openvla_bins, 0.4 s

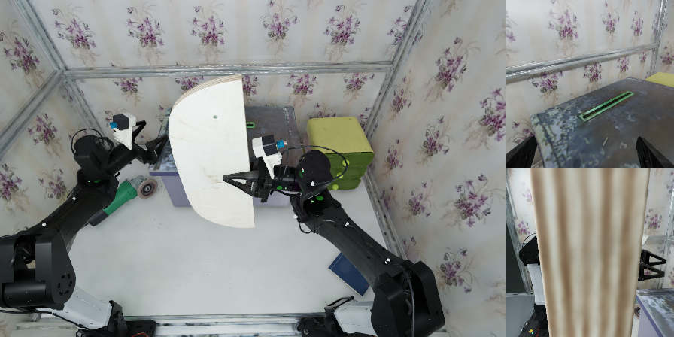R -53 13 602, -99 -8 -12, -2 -73 68, 20. L -296 -110 797, 59 -65 48, 81 49 -34, 95. Camera 887, 0 -65 -76

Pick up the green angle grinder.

113 123 133 128 129 122 0 70 144 167 104 69 129 255
